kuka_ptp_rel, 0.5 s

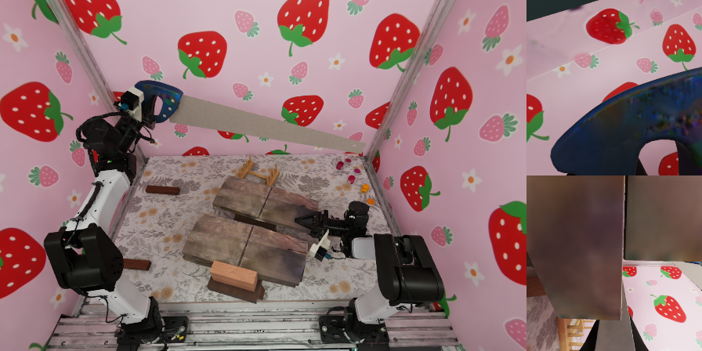R joints -1 92 26 51 -83 -104, 279 -147 175, 16 99 -1, 1 1 100, 19. L joints 8 98 90 37 32 18, 500 293 520, 81 -41 42, -17 -85 -50, 27. Camera -122 -29 871, 66 0 -75, 0 -100 0

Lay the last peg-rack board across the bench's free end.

R: PTP_REL {A1 -0.03, A2 -0.40, A3 -0.04, A4 -0.88, A5 0.26, A6 -0.71}
R: GRIP(0.0)
L: GRIP(0.0)
